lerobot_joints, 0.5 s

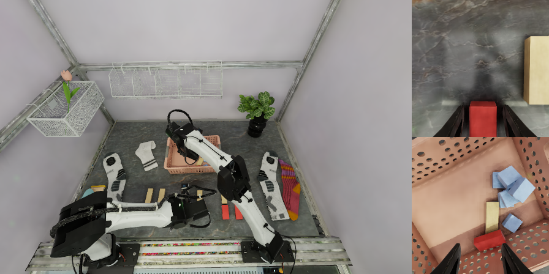R joints 43 139 136 -80 17 67, 401 -4 102, 29 -13 -95, -43 -90 0, 50. L joints -72 101 55 -36 -24 -70, 163 25 15, 42 1 -91, 0 -100 -1, 48. Camera -50 -63 790, 64 -1 -77, -2 -100 0
{"right_j1.pos": 42.8, "right_j2.pos": 139.1, "right_j3.pos": 136.3, "right_j4.pos": -79.5, "right_j5.pos": 17.3, "right_j6.pos": 66.7, "right_grip.pos": 53, "left_j1.pos": -71.8, "left_j2.pos": 100.7, "left_j3.pos": 55.1, "left_j4.pos": -36.1, "left_j5.pos": -23.9, "left_j6.pos": -69.9, "left_grip.pos": 51}

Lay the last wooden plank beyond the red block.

{"right_j1.pos": 37.6, "right_j2.pos": 149.0, "right_j3.pos": 147.6, "right_j4.pos": -88.0, "right_j5.pos": 8.5, "right_j6.pos": 62.3, "right_grip.pos": 53, "left_j1.pos": -72.9, "left_j2.pos": 96.6, "left_j3.pos": 60.2, "left_j4.pos": -45.7, "left_j5.pos": -24.1, "left_j6.pos": -71.1, "left_grip.pos": 51}
